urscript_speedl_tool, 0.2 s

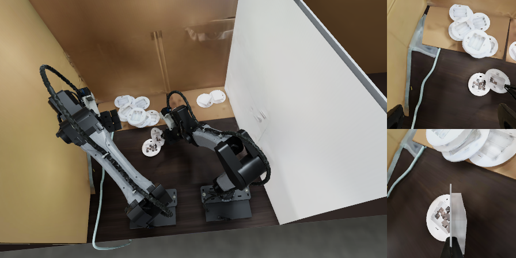R -153 828 420, -72 66 21, 62 48 62, 1. L -321 610 357, -19 82 54, 94 0 33, 93. Camera 923, -2 88 48, 100 3 0

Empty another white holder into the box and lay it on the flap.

speedl(in_tool([-0.004, -0.008, 0.001, 0.02, -0.03, 0.00]), a=5) # right
rq_move(255) # right
speedl(in_tool([0.000, 0.000, 0.000, 0.00, 0.00, 0.00]), a=5) # left
rq_move(0) # left
